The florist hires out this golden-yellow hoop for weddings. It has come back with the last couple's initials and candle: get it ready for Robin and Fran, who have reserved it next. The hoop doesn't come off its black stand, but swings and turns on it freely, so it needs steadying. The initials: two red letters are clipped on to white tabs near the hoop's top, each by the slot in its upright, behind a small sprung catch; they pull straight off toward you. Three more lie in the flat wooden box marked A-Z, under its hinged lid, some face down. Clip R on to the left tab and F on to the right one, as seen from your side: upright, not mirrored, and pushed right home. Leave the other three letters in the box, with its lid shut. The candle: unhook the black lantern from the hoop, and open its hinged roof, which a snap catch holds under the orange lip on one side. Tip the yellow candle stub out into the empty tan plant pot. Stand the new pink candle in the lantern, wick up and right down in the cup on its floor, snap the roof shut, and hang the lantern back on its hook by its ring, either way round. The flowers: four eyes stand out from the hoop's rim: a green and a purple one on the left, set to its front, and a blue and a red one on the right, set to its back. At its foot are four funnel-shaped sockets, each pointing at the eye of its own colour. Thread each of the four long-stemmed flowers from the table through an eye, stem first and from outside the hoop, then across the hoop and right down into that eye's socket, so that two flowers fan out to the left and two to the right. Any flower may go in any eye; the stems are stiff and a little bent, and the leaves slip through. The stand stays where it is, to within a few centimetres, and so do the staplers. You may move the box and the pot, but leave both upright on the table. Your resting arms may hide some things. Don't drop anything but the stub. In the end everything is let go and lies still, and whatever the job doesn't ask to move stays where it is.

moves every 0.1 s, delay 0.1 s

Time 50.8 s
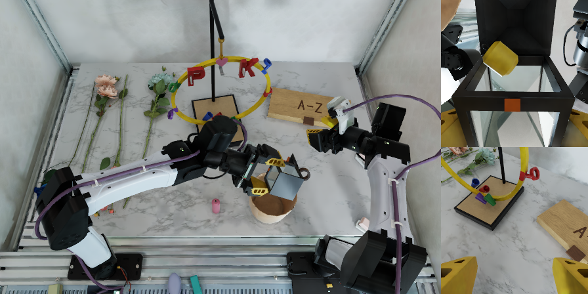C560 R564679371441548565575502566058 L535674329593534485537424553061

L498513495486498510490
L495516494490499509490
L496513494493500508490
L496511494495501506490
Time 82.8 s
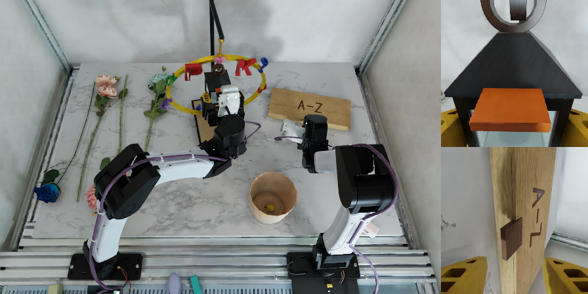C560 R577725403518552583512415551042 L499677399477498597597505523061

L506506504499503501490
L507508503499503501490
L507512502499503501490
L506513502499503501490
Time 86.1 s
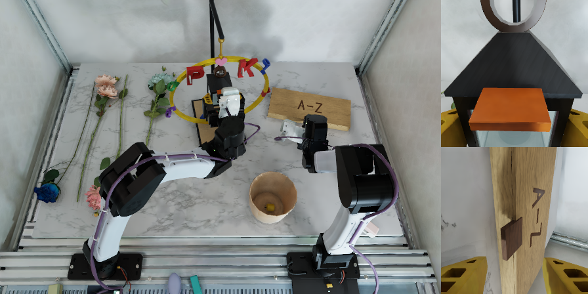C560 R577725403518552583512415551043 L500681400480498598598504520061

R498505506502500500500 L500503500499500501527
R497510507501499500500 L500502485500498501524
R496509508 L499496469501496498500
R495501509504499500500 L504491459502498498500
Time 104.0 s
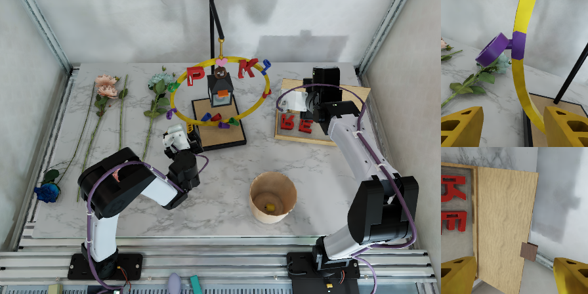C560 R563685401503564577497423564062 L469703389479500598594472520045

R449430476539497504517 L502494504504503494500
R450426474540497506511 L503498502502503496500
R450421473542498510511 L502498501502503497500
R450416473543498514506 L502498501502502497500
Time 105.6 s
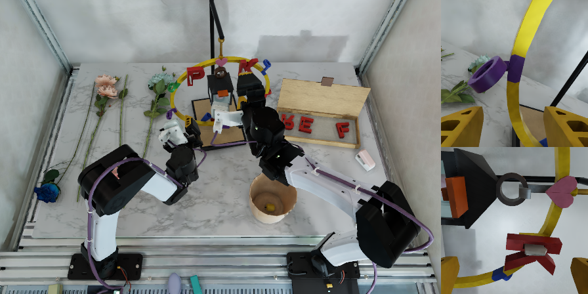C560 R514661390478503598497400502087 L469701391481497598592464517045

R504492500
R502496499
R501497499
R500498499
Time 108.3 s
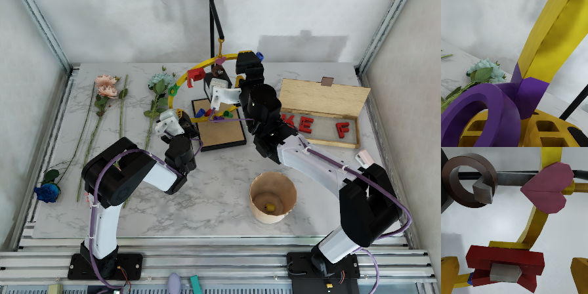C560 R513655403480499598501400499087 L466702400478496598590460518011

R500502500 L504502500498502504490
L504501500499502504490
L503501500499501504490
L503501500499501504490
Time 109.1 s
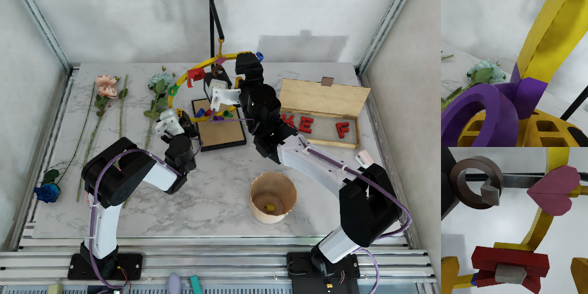C560 R513656403479500598500400500087 L466702400478496597590461519011

L503502499499501503490
L503502499499501503490
R501500500500501500460 L503502499
R501500500500501500460 L503502499
R500500500500500500460 L503502499
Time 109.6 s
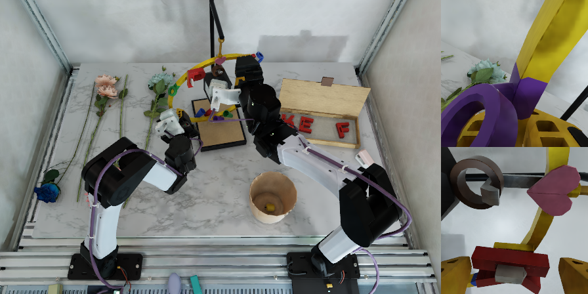C560 R513656403480500598500400500063 L466702400478496597590461519011

R500497499502500501460 L503502499
R500496499502500501460 L503502499
R500497499502500501460 L503502499
R501497493 L503502499
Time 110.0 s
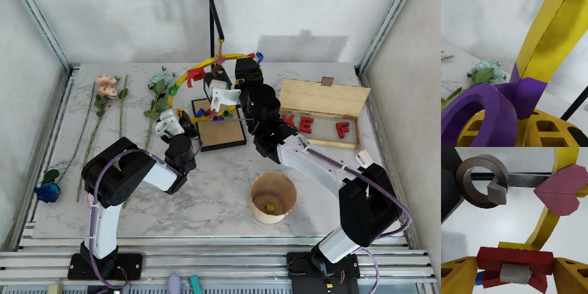C560 R513656403480501598500400501058 L466702400478496597590461519011

R502498487 L503502499
R504498481 L503502499
R506498477 L503502499
R507498472 L503502499
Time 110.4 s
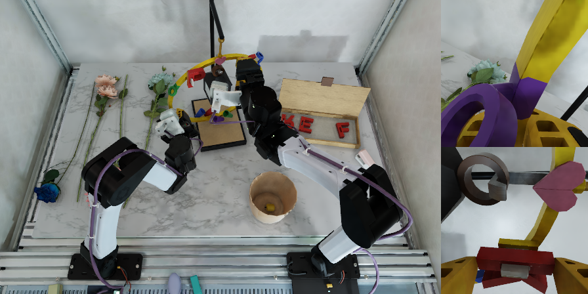C560 R514656402480500598501400500058 L466702400478496597590461519011

R506498471 L503502499
R505498475 L503502499
R504497477 L503502499
R505498480 L503502499
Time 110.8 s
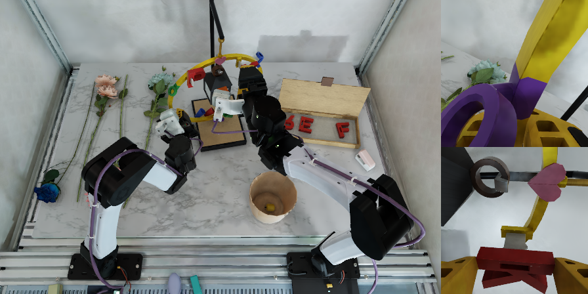C560 R515656395479499598501400499058 L466702400478496597590461519011

R506499481 L503502499
R505499482 L503501499
R505499483 L503501499
R505500483 L503502499
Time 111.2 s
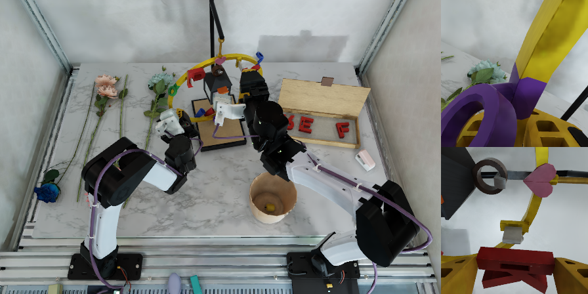C560 R515656392479499598501400499058 L466702400478496597590461519011

R505501484 L503501499
R505501487 L503502499
R504501490 L503502499
R503501491 L503502499
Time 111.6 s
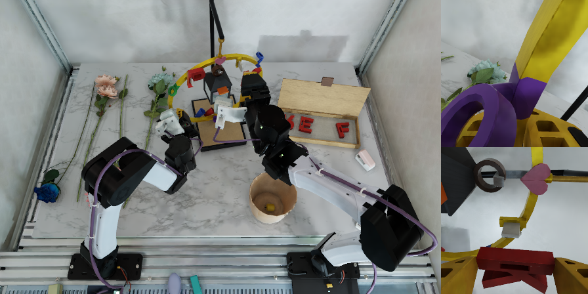C560 R516656390479498598502400498058 L466702400478496597590461519011

R503502492 L503501499
R503502492 L503501499
R502501493 L503502499
R501502496 L503501499
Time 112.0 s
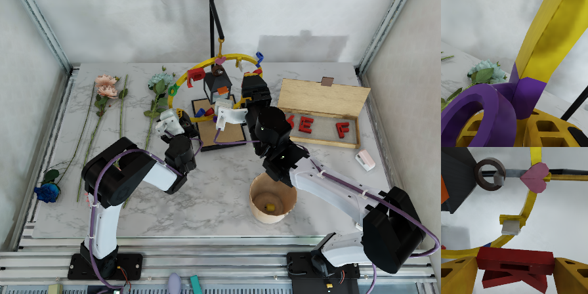C560 R516655388479498598502400498058 L466702400478496597590461519012

R501503498 L503502499
R500504500 L503502499
R500502500 L503502499
L503501499
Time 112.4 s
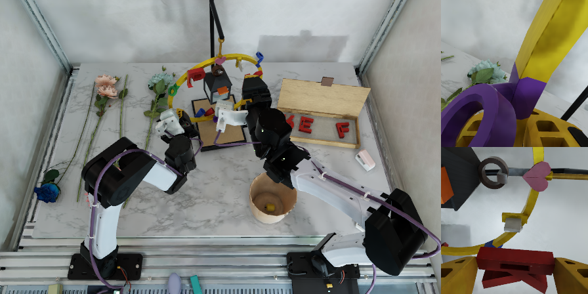C560 R517656387480499598501400499058 L466702400478496597590461519012

L503502499
L503502499
R516530505483499492490 L503501499
R533562509466497484490 L503502499
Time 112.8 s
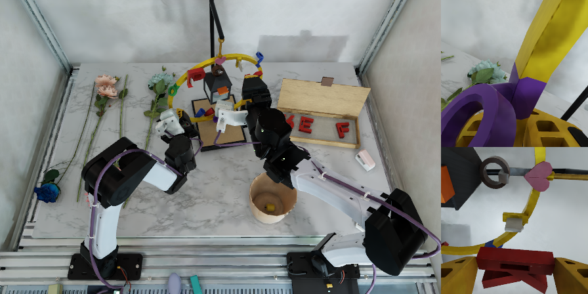C560 R517657387480501598499400501058 L466702400478496597590461519012

R550569513457499484490 L503502499
R557562514456502488490 L503501499
R555550510456503495490 L503501499
R553549508455504499490 L503502499
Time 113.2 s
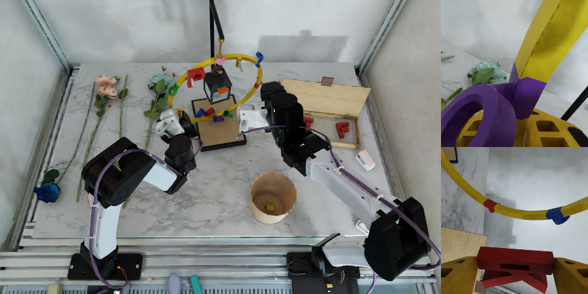C560 R533672392488534593484407532058 L466702400478496597590462519012

R555554507453506502490 L503502499
R555557502452508504490 L503501499
R555555499453510506490 L503502499
R555551499455512507490 L503502499
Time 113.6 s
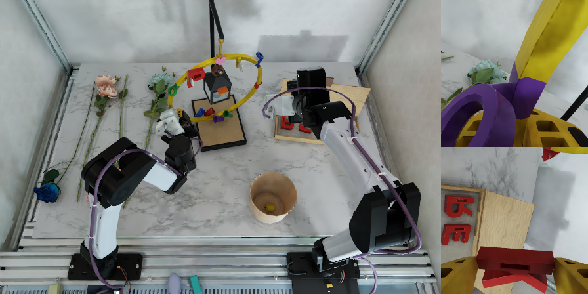C560 R554683397498567574487426566058 L466702400478496597590462519012

R554551500458513508490 L503502499
R553553499460513508490 L503502499
R551557501464512508490 L503502499
R549558505468512507490 L503502499
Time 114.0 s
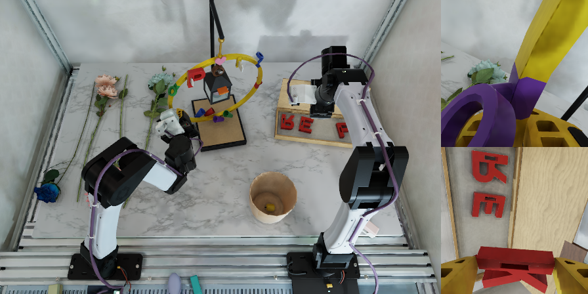C560 R577697404505591541505459591058 L466702400478496597590462519012

R536559502473509507490 L503502499
R524558498477506507490 L503502499
R508554490479503507490 L503502499
R501549490482501507490 L503502499
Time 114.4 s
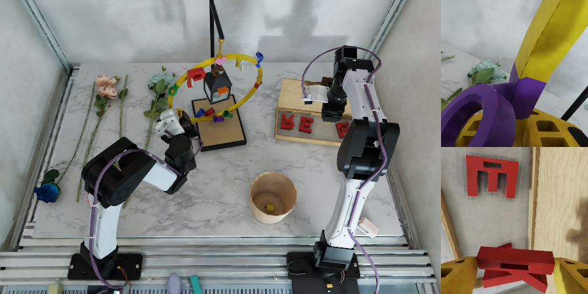C560 R590713408506598520516479597058 L466702400478496597590462519012

R498534491487500506490 L503501499
R498522491490501506490 L503502499
R498513492493501505490 L503502499
R498510492493501505490 L503502499
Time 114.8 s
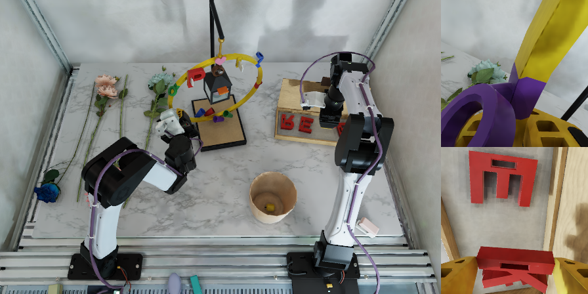C560 R590721407505599512516487598058 L466702400478496597590462519012

R499511492493501505490 L503502499
R499511492493501505490 L503501499
R499511492494501504490 L503502499
R500510492495501503490 L503502499
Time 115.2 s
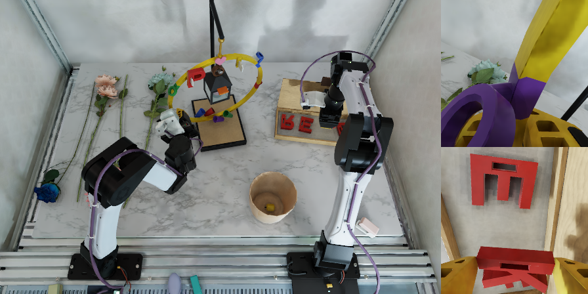C560 R590722407503599510517490598058 L466702400478496597590462519012

R499505495497500502490 L503502499
R499502497 L503502499
L503502499
L503502499
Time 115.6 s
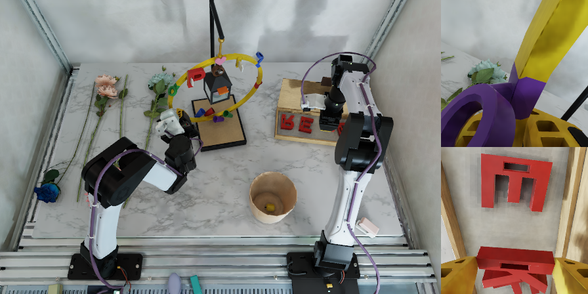C560 R589723405501600506517493598058 L466702400478496597590462519012

L503502499
L503502499
R501504501 L503502499
R501506501499500500490 L503501499
R501508501 L503501499
R501510501498500500490 L503502499
R500509502 L503502499
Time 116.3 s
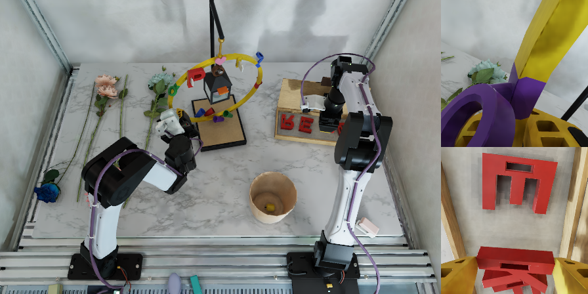C560 R589725405500600505517495598058 L466702400478496597590462519012

R500507502 L503502499
R501506503500500500490 L503502499
R501507503 L503502499
R500509503499500500490 L503502499
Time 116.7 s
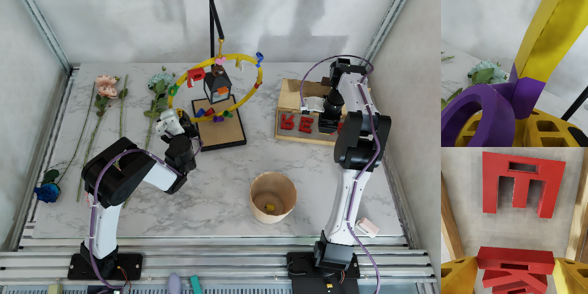C560 R589728405500600503517497598058 L466702400478496597590462519012

R500509504 L503502499
R501509504 L503502499
R501506505 L503502499
R501506505501500500490 L503502499
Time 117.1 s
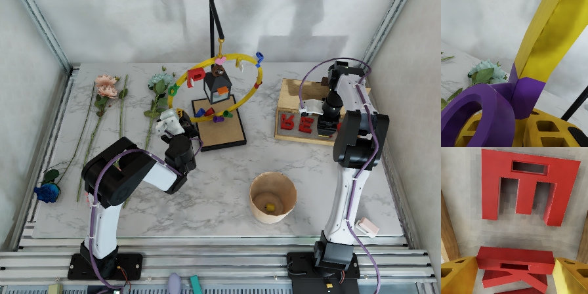C560 R589731404500600500517500598058 L466702400478496597590462519012

R501508505 L503501499
R501508505500500500490 L503502499
R500500500 L503502499
L503502499
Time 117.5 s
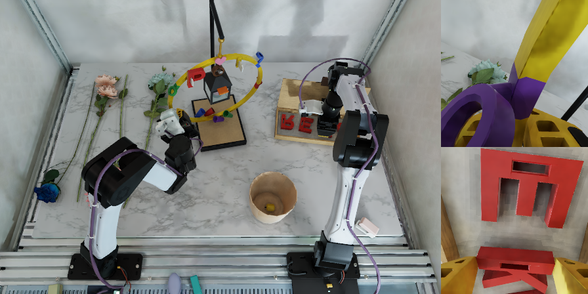C560 R589731404500600499517501598058 L466702400478496597591462519012

L503502499
L503502499
R500500500500500500514 L503502499
R500500500500500500513 L503502499
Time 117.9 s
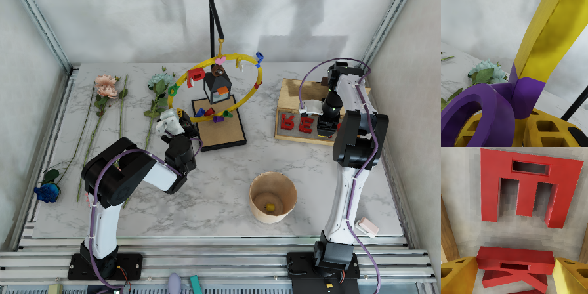C560 R589731404500600499517501598058 L466702400478496597591462519012

R500500500500500500511 L503502499
L503502499
L503502499
L503502499
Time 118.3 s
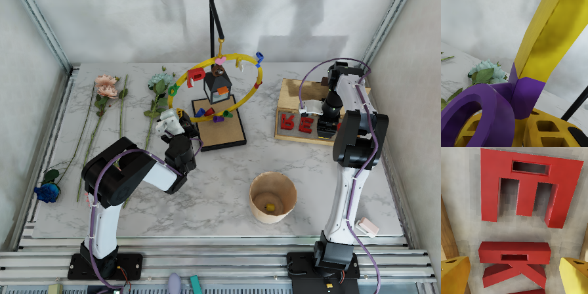C560 R589731404500600499517501598069 L466702400478496597591462519012

R500487498502496500500 L503502499
R500474496504492499500 L503502499
R516458498509487497500 L503502499
R532441502514483496500 L503502499
R549446501513485495500 L503502499
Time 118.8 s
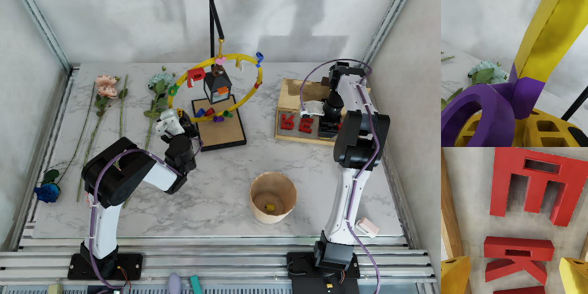C560 R591729403500600501510499600069 L466702400478496597591462519012

R557462498510488495500 L503502499
R538489499503491497500 L503502499
R517508501498493499500 L503502499
R502508505499494499500 L503502499
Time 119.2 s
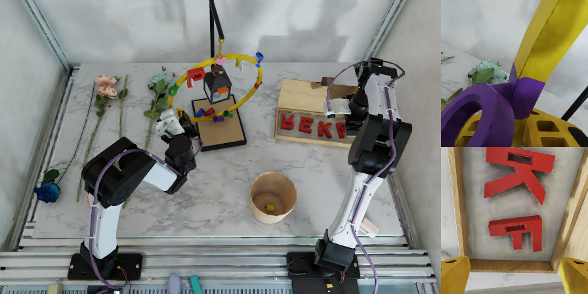C560 R608722401502600508502492600069 L466702400478496597591462519012

R495507506498496500500 L503502499
R495503505499497499500 L503502499
R495499505 L503501499
R495498505 L503502499
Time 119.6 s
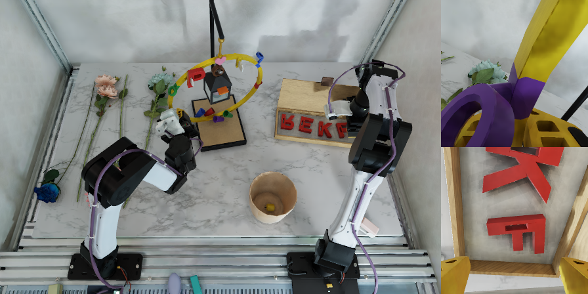C560 R609724402502600506500494600069 L466702400478496597591462519012

R495498505 L503502499
R496498504 L503502499
R498499501 L503502499
L503502499
